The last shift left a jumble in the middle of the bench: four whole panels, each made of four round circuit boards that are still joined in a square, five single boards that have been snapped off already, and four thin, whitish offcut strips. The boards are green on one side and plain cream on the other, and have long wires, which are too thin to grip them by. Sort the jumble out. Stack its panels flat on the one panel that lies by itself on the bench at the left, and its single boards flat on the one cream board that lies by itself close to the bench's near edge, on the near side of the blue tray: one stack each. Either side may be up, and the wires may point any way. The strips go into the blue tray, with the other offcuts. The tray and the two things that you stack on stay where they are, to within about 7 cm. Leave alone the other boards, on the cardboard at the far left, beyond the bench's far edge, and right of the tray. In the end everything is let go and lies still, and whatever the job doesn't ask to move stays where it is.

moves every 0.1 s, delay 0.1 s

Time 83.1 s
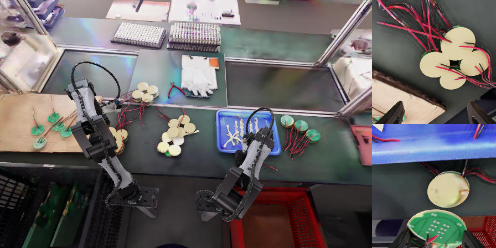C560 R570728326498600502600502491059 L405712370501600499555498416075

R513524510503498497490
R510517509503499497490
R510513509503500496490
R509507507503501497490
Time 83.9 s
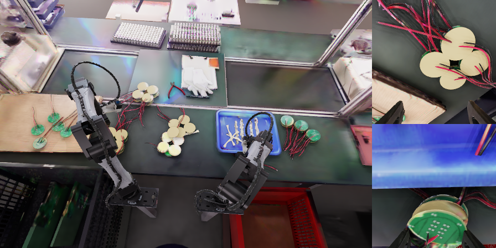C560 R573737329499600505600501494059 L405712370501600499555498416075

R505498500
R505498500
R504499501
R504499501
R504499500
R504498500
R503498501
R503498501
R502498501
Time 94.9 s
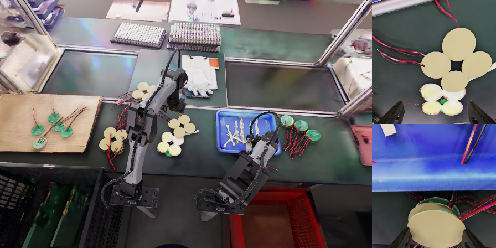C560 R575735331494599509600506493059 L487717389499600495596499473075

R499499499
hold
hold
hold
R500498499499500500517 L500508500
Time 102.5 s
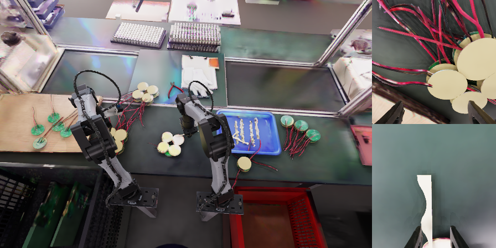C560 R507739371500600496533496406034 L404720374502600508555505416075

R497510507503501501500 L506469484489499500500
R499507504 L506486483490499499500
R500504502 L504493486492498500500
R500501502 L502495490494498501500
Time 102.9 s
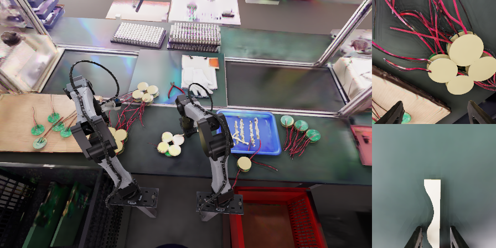C560 R506742372500600498533499405034 L405711372502600503554501416075

L500494493496498501500
L500494495496499501500
L499494496497499502500
L499495497
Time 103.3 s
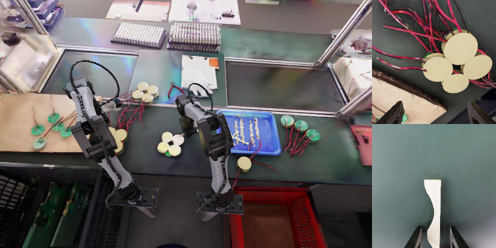C560 R506742373499600498532499405034 L405710371502600500554499416075

L500497497
L499497498
L499497500
L499498501
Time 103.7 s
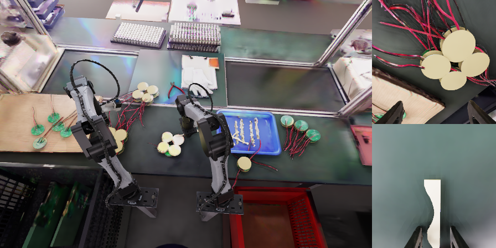C560 R506742373499600498532499405034 L405710370501600498555498416075

hold
hold
hold
R500500500500500500466
R500499500500500500466
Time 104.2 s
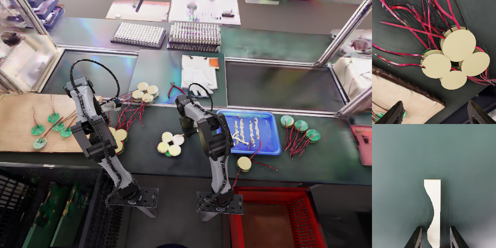C560 R506742373499600499532500405023 L405710370501600498555498416075

R501498497499500500488
R500495497499499500490
R501489497499500500490
R501482497499500500490
R507468497
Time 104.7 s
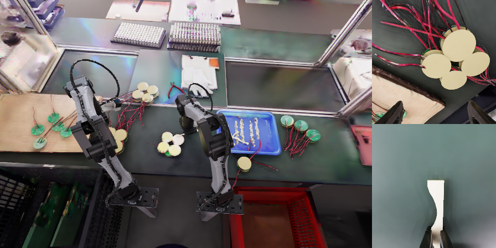C560 R506742373499600500532500405011 L405710370501600498555498416075

R513454497499499499490
R534446499 L506500499500496500500
R554442500503498501490 L513501498500492499500
R574452497503498500490 L530503494500481499500
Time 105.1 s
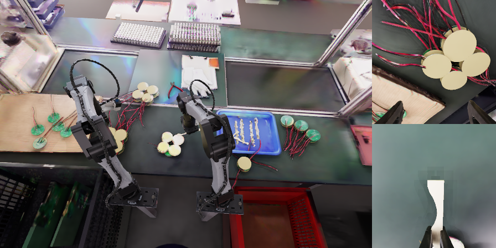C560 R510735372501600498532498405011 L405710370501600498556498417075

R581466493502496499490 L545504490500472499500
R579481488500493498490 L561503487501461500500
R576487490499491498490 L568503487501452501500
R575488493501491499490 L571505487501445501500
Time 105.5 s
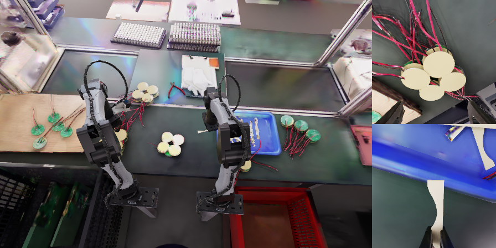C560 R537727370502600499528499404011 L420712366501600496573497432075

R575486495502491499490 L571507487501440500500
R574486495503490499490 L571508487500438500500
R572487497504490499490 L571508487500436500500
R558495499504490499490 L569508488500437500500
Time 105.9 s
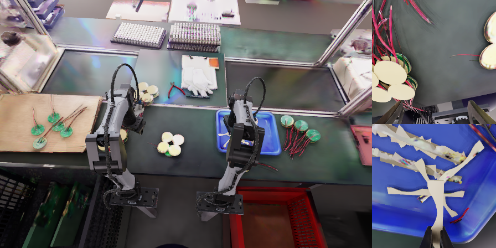C560 R562727366503600497528496404011 L445713361501600496596498473075

R546503503505491499490 L567508487500437500500
R525513507504491499490 L556507489500444500500
R511524507503492500490 L546506490500450500500
R502525505502494501490 L530505493500460501500
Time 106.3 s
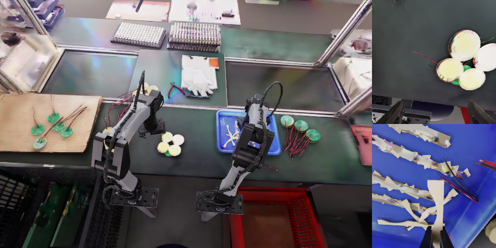C560 R577730364504600499532498405011 L467716356502600497598498522075

R502519506503496501490 L519505495499469501500
R502507510504497500490 L508505497499480501500
R502500510504497500490 L502505498499488501500
R501498508503497501490 L500505498499493501500
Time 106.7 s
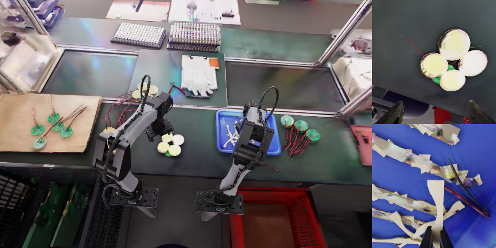C560 R577737364504600499534497406011 L473716355504600498588498548075

R501497505502498501490 L499505498498496501500
R501497504 L499505497498498501500
R500497504 L499505497
R500497504 L499505497
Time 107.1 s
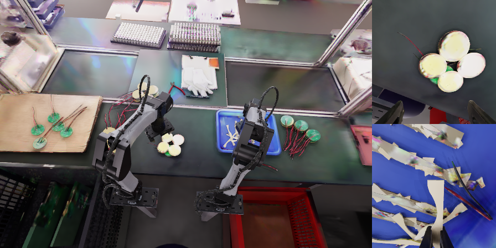C560 R577737364505600500535498406011 L474716355504600499586497551075

R500497504 L499503498
R500497504 L500502499
R499497504
R499497504
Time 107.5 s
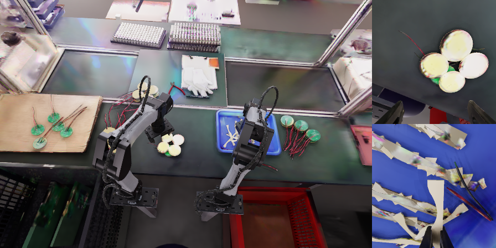C560 R577736365504600500536498407011 L473717354503600498586498552075

R499499501
hold
hold
hold
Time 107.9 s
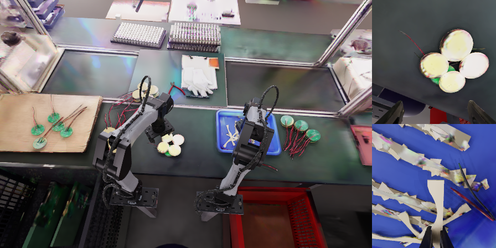C560 R577736366504600501537500407011 L474717354503600497586499552075

R500499499500500500520 L499508500
R500498499500500500520 L499516499
R500491499500500500516 L500534499498501500500
R500485499 L501546501498502499500
R500467500500500501500 L503547503
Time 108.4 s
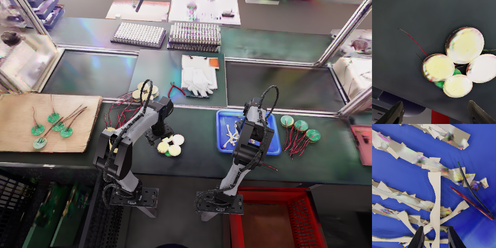C560 R577735365504600500537499407029 L473724352502600494586502552075

R500452500500500502500 L504541506501502497500
R500444499500500503500 L506527510504502496500
R499443494498500504500 L506519511505502496500
R498455489497500504500 L505513509504502497500
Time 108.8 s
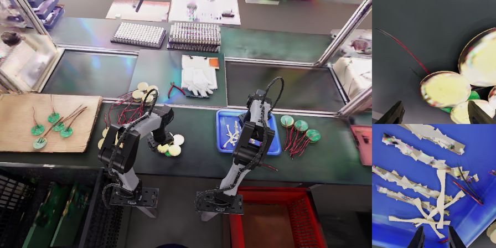C560 R578723369502600502537501407030 L472737351501600490586504551075

R497467487497500504500 L504510507503501497500
R496483486496500503500 L503506505502501498500
R497490488497500502500 L502503503
R498493492 L502501503
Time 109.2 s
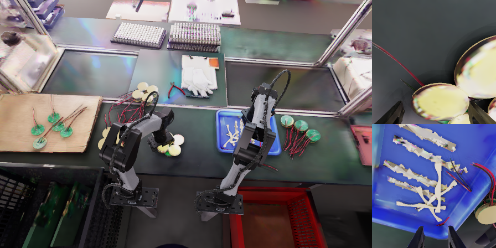C560 R577715367499600500537500407030 L473740352502600493586502551075

R500493496 L501500502
R501493498
R501493499
R501494499
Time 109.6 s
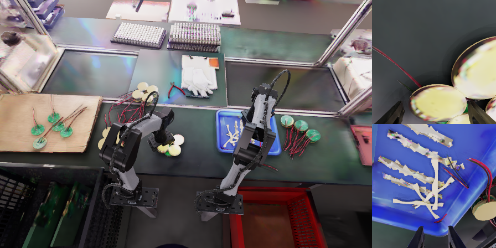C560 R577714366498600498537498407030 L474740353503600494586501551075

R501495499
R501495500
R501496500
R500497500
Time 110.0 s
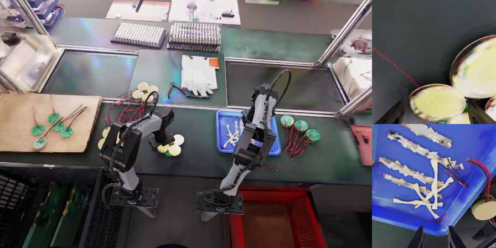C560 R577714366499600498537499407030 L474740353503600493587500550075

hold
hold
hold
hold
L500500500500500500468
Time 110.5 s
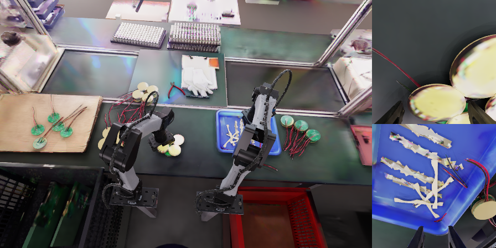C560 R577713366499600499537499407030 L474740353504600493587500550075

L500499500500500500468
L500492500500500500483
L500485501500500500486
L493469501501500500486
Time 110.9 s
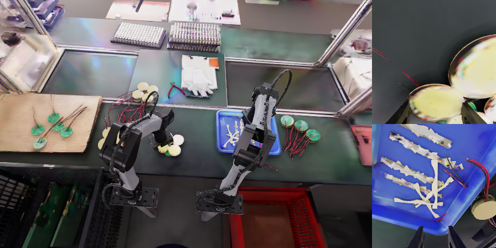C560 R577713366499600499537499407030 L474740352503600493587501550060

L486453502503499500486
R492501499500497500500 L464443502505499500490
R485501497500493500500 L444441500505499501490
R464503491500483500508 L426455496504500502490
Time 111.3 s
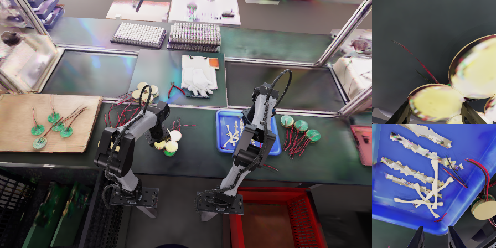C560 R577713366499600499537500407030 L468729354505600496585498552060

R444505486499474500508 L419469493503502503490
R427507484499466500511 L416482492503504503490
R422507485500462500507 L417488494504506503490
R421509484500461500510 L417491497505507503490
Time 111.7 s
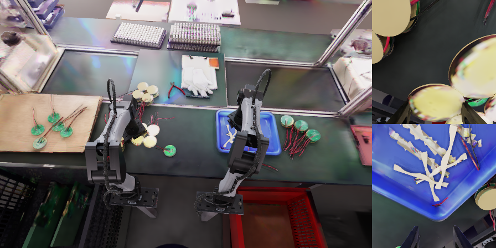C560 R559713362499600498561499421042 L441721354505600499581496559060

R422510484500461500507 L418491501507508504490
R422511484500461500510 L420493505507509504490
R422511484500461500507 L423496507507509504490
R423510483500461500510 L442508508506508503490
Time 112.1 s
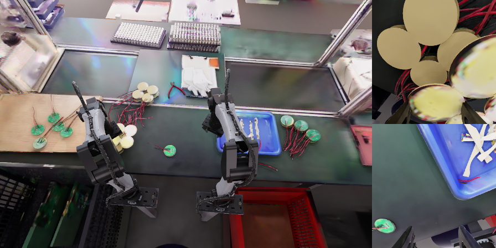C560 R532714358500600499589500454055 L415720352505600502580495560060

R423510482499462500507 L459518509506508503490
R423512482499462499510 L479521509505507503490
R422513485498462499507 L489521508504505503490
R430513489499466499508 L494518507504503502490
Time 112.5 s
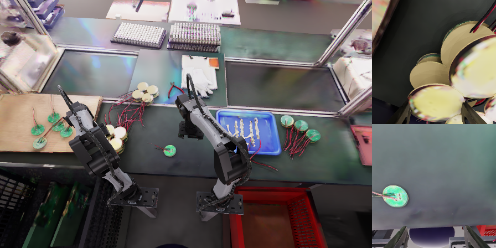C560 R506714352500600499600500496068 L403727353504600504583495556060

R439512491499471499505 L494515507504501502490
R458511493499479499500 L494508507504501502490
R470510495498485498500 L494503507504500502490
R485510497498491498500 L495499506503500502490
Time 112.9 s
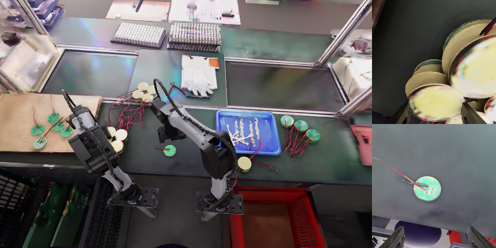C560 R487715350499600500597501526074 L403731353503600505584495554060

R492510499498495498500 L496499505
R497511498498497498500 L497499503
R497510498498498498500 L497499503
R497510498498498498500 L498499503
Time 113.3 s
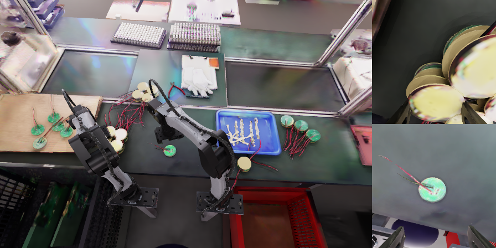C560 R485715351499600500595501530074 L402731354502600506584495554060

R497510498498498498500 L498499502
R497510498498498498500
R498507498
R499504499
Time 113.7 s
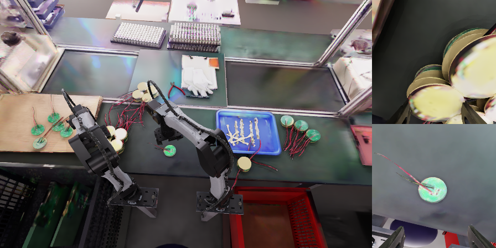C560 R484717350500600499595500532074 L402731355502600507584495554060

hold
hold
hold
hold
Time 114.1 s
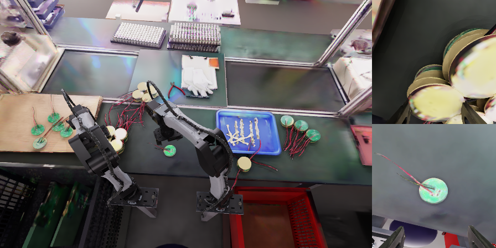C560 R484718350500600499595500532074 L402731355502600507584495554060

R501506499499494500500 L500498501501500500518
R500510499500488500500 L500497501501500500518
R500523498500472500500 L500490500500500500513
R499533498501459501500 L499484500
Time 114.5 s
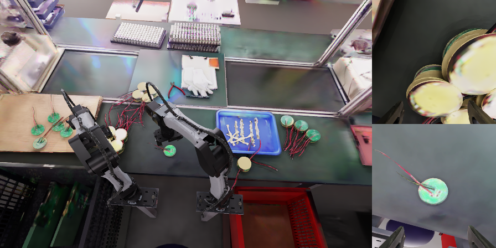C560 R484720350500600498592500539074 L402731355502600507584494554075

R497539498502449502500 L499466499498500500500
R494539500503444504500 L500452498497500500500
R491535504503453505500 L502446496495500501500
R490531505503464505500 L505447492492500500500
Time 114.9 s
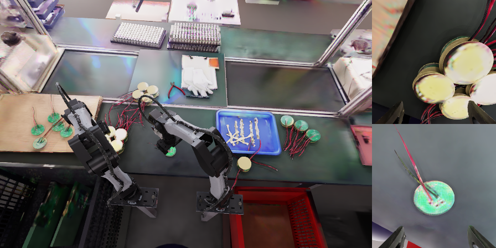C560 R485732348502600497566501575074 L400722357501600508584494554075

R491525506503478504500 L509461488491500499500
R492520504502487504500 L509473486491500499500
R493514503501493503500 L510489486491500498500
R495512502501497502500 L508496488492499499500
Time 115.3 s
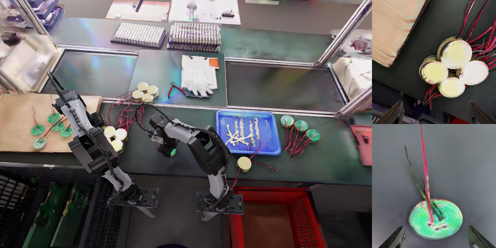C560 R484740349500600499547501588074 L400709357501600506584496553075

R496508501 L504498493494499500500
R498505499 L502499496496499501500
R499503499 L501499497497499501500
R499503499 L501499497497499501500
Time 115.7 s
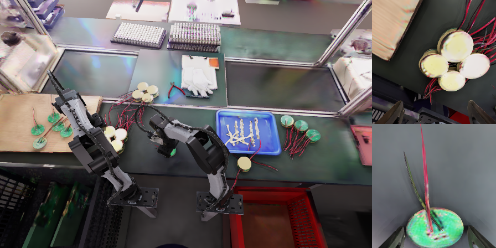C560 R483742349499600500545501589074 L401708355502600503584496553075

R499503499 L501499498
R499503499
R499503499
R499503499
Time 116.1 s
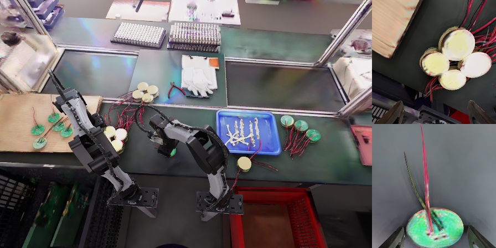C560 R483742349499600500545501589074 L401708355502600501584498554075

R499503499
R499503499
R499503499
R499503499499500501470
R499502499499500501470
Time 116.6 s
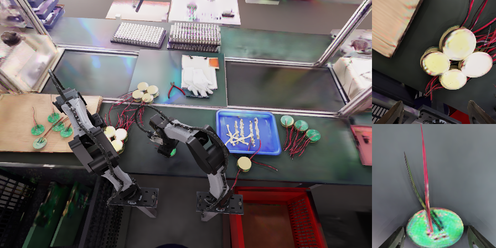C560 R483742349498600500545501589067 L401708355502600500584499554075

R500495499499500500484
R500488499499500500484
R506474498499510500484
R511460497500519500490
R531447493501533501490
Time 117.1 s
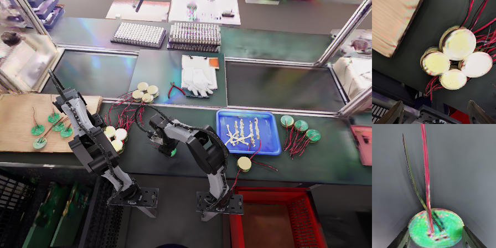C560 R484741348500600499547501588061 L401708355501600500584499554075

R550439489503542501490
R570446485503549500490
R583461481500553498490
R588479479499555497490
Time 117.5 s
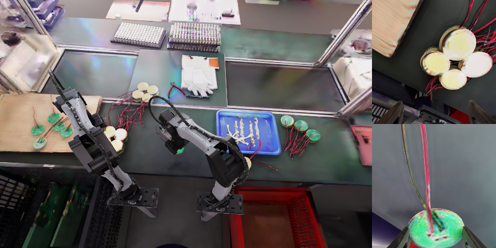C560 R497725345496600503576501566061 L401708355501600500584499554075

R588487480499556497490
R588491481501555497490
R587492482502553498490
R586494482503552498490
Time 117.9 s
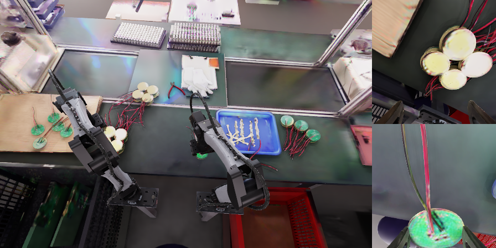C560 R525722338499600502599501514061 L401708355501600500584499554075

R584495482503552498490
R582496483503548498490
R581496484502545499490
R573498488503540499490
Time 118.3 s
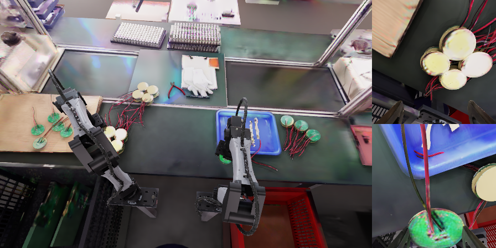C560 R552721332501600505590502457061 L401708355501600500584499554075

R564499493503536499490
R545510503503522499490
R532519510504512498490
R519520514505505497490
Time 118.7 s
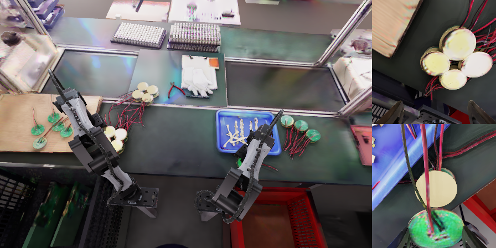C560 R571724327502600503568501427061 L401708355501600500584499554075

R510520511504502498490
R507515509504501498490
R506512508504501498490
R505506506504501498490
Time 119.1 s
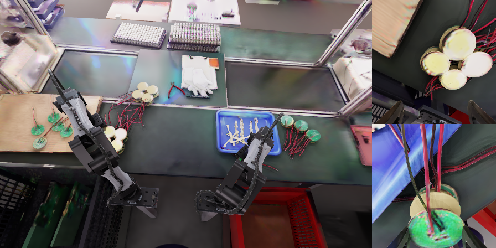C560 R573732329502600504567502426061 L401708355501600500584499554075

R505502505503501498490
R504498504502502498490
R503498502
R503498501
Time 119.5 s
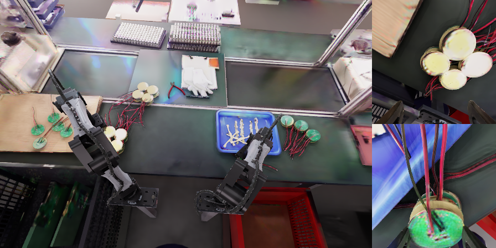C560 R574733330503600506567502426061 L401708355501600500584499554075

R503498500
R503498500
R502498500
R502498500
R501498501
R501498501
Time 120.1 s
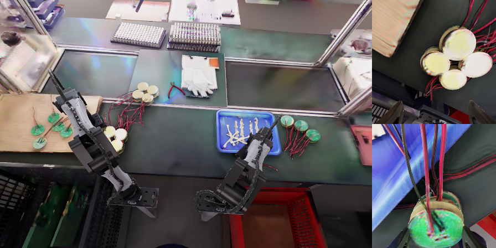C560 R574733330503600506566502425061 L401708355501600500584499554075

R501498501
R501498501
R501498501
R501498501
R501498501
R501498501
R501498501
R501498501
R501498501
hold
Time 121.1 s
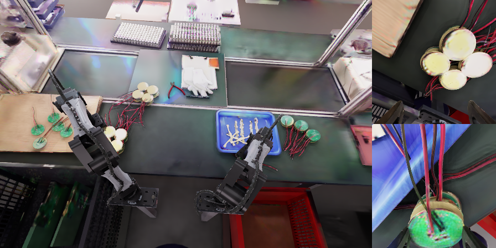C560 R574733331504600506566502425061 L401708355501600500584499554075

hold
hold
hold
R500499499500499500516
R500498499500499500516
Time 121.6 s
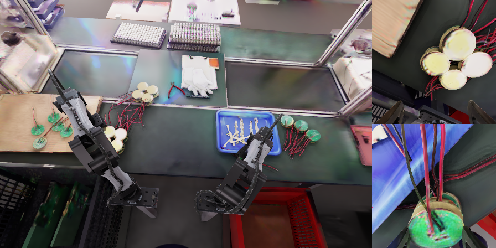C560 R574733331504600507566503425062 L401708355501600500584499554075

R499491499500499500513
R499485499
R499470498498500502500
R498458497495500503500
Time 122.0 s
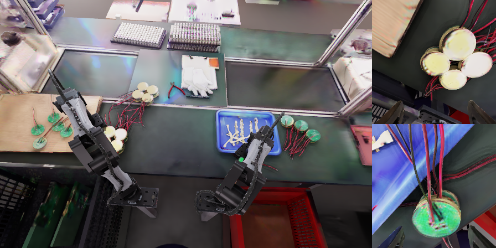C560 R575729331505600508566503425075 L401708355501600500584499554075

R497453495493500505500
R494456491490499507500
R491473486488499508500
R490486485488499509500
